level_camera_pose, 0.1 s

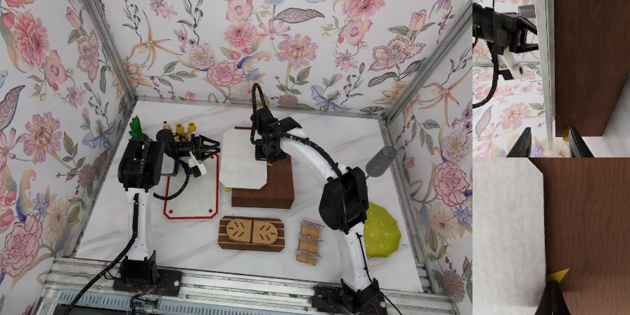R 127 797 522, 3 95 30, 100 -1 -6, 0. L -61 805 565, 100 0 7, 0 100 2, 35. Camera 899, 1 84 54, 100 -2 0
R532699381503595530600499494000 L485701391600500507500600502035

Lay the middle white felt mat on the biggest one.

R532699381502595530600499494000 L485701392600499510501600501036
